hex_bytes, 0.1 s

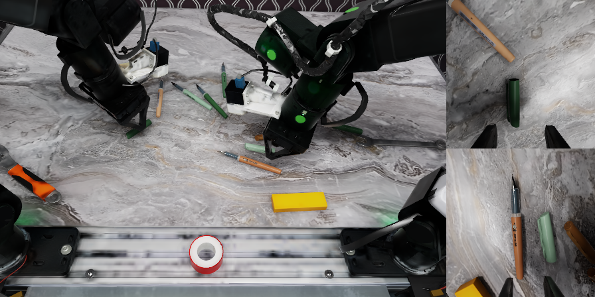R 100 431 362, -23 97 11, 40 -1 92, 27. L -157 434 429, 17 97 19, 75 0 -66, 44. Camera 489, 2 77 64, 100 -3 0

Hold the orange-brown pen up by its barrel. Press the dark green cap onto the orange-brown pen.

800800800800800800B6280080080080080080087B
